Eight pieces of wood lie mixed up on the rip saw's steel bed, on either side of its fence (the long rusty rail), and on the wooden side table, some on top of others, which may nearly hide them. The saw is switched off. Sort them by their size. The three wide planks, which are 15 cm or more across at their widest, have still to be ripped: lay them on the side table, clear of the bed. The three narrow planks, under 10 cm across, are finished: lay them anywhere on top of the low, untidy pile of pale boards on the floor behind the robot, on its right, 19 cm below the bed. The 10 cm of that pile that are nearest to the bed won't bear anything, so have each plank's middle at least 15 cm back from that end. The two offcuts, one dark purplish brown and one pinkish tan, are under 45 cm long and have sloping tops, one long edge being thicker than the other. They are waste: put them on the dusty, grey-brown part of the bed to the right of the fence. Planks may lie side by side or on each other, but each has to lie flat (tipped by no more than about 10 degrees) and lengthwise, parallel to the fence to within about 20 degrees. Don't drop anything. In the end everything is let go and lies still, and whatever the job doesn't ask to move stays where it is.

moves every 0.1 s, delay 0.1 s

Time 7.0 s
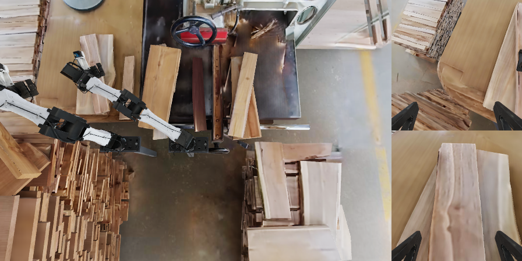C580 R358757384479563575596501527095 L314709330467581549592515536095

R498515501
R499516500
R498515500
R499515500
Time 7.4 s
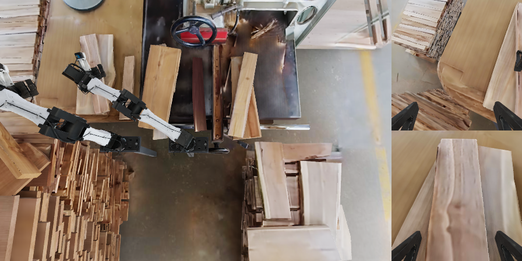C580 R358760385479563575596501527095 L314709330467581549592515536095

R498514500
R499512500
R499508500
R500507500
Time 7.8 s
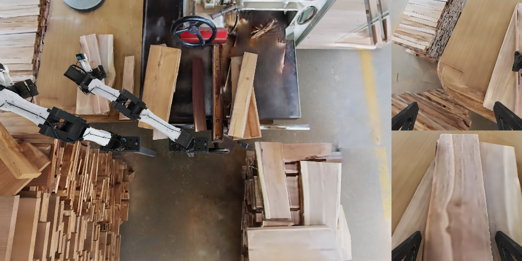C580 R358762385479562575596501527095 L314709330467581549592515536095

R499506500
R500506499
R499505499
R500505500
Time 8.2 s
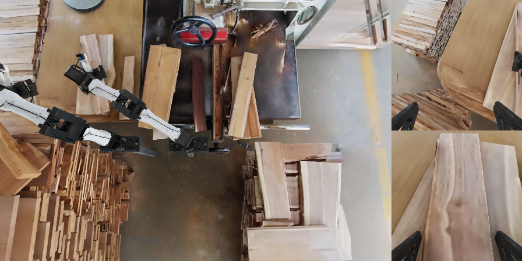C580 R358763385479562575596501527095 L314709330467581549592515536095

R499502500500501501460
R499501500500501501460
R500501500500501501460
R500501500500501501460
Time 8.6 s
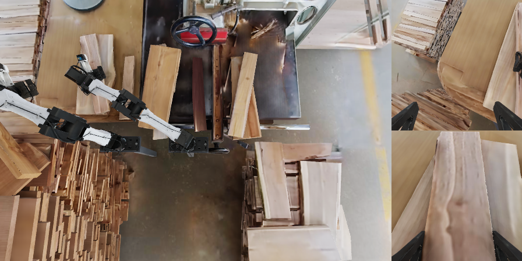C580 R358764385478562575596501527082 L314709330467581548592515536095

R500501500500501501460
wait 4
R502493499
R503485498
R509466496
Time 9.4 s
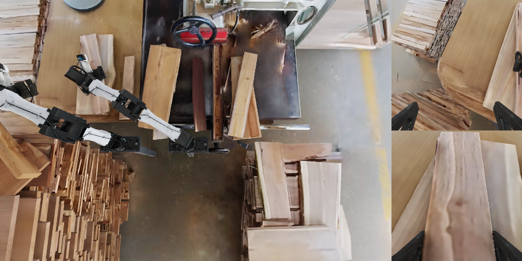C580 R358764385479561576597501526082 L314709330467581548592515536095

R515447493499502500490
R530432488499507500490
R526433491500506501490
R534419491502509502490
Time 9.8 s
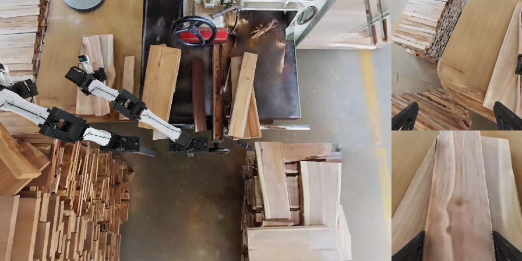C580 R364763380484566573598499522083 L314709330467581548592515536095

R522421498505507504490
R514425502507506506490
R505428507509503507490
R514425503510507508490
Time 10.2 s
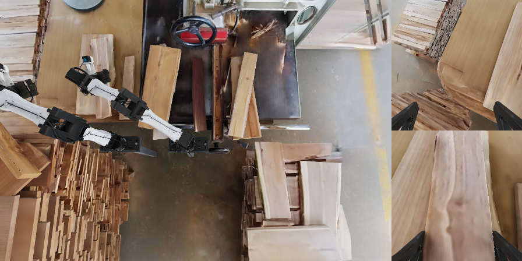C580 R369760378491569571599496517082 L314709330467581548592515536095

R512424504510507508490
R510424505510506508490
R502425509510504509490
R499427509511502509490
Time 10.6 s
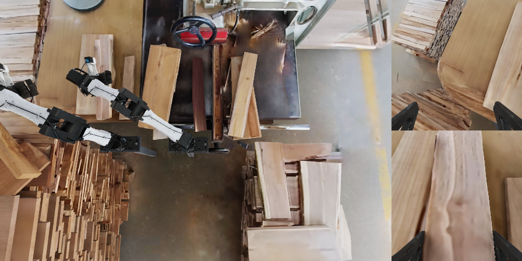C580 R373760376495570571599495512082 L314709330467581548592515536095

R498426510511501509490
R497426510511501510490
R497428510511501509490
R510432503509506508490
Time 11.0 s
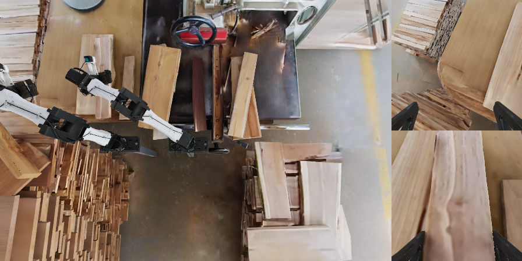C580 R373755377495568573599496511082 L314709330467581548592515536095

R523441497507511507490
R535459489505516504490
R544480483502520502490
R541498482499519500490
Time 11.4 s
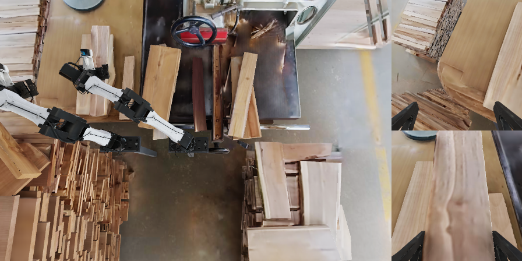C580 R380736376499560580600503498082 L314709330467581548592515536095

R543508480498520499490
R546508479498521499490
R544503481499520499490
R547497481500520499490
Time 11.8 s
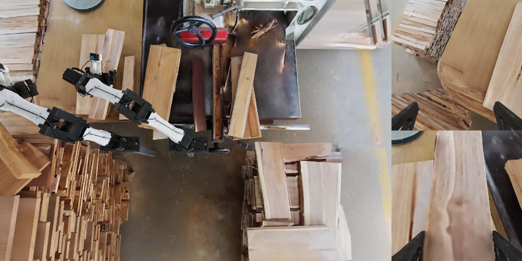C580 R390739371512562577598502483082 L314709330467581548592515536095

R551494482501520499490
R556496480500521498490
R558498480500520496490
R559500481500520496490
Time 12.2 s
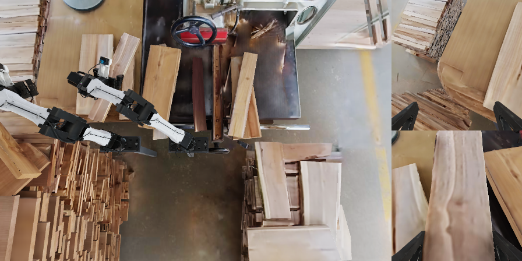C580 R401738365524563574594505465082 L314709330467581548592515536095

R562502481500519494490
R550502486499514494490
R550501486499514493490
R554501487499515493490
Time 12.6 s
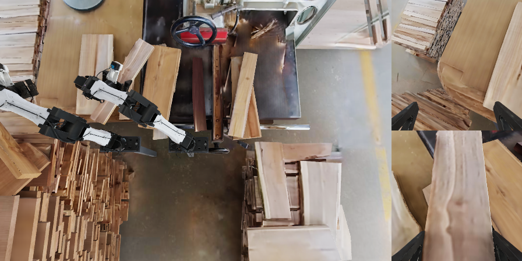C580 R412738360533563570587508452082 L314709330467581548592515536095

R562502484498517492490
R553501486498513491490
R553501487498513491490
R555502486497513492490
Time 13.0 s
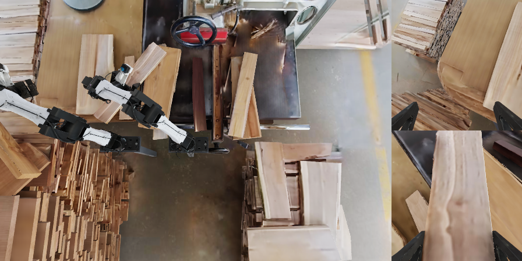C580 R423738357541563566580510440082 L314709330467581548592515536095

R563504484496515491490
R554502487496512490490
R554502488495512490490
R555504488494512490490
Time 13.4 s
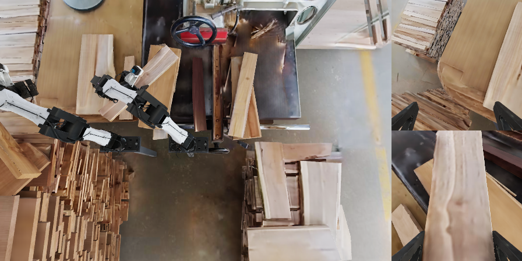C580 R434738356548563561572512431082 L314709330467581548592515536095

R563506487493514490490
R552505488493511490490
R552505487493512491490
R554506485493512491490
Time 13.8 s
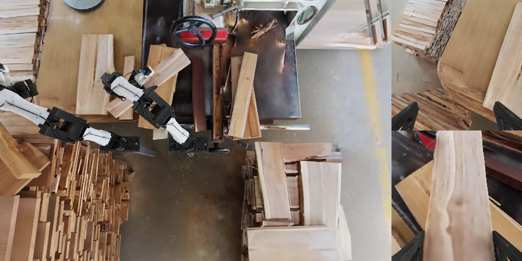C580 R446738356555563555563513423082 L314709330467581548592515536095

R561508483492513490490
R550506485491510491490
R550506486491511491490
R550506485491511492490
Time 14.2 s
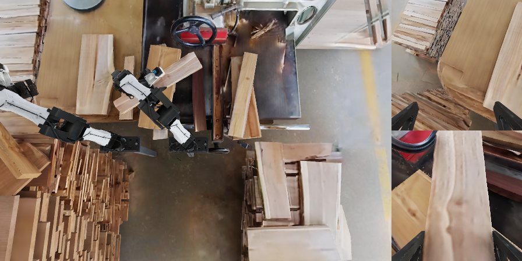C580 R459738355561562549554513417082 L314709330467581548592515536095

R558509482490513492490
R548507482490510492490
R548507481490511492490
R548507480490511492490
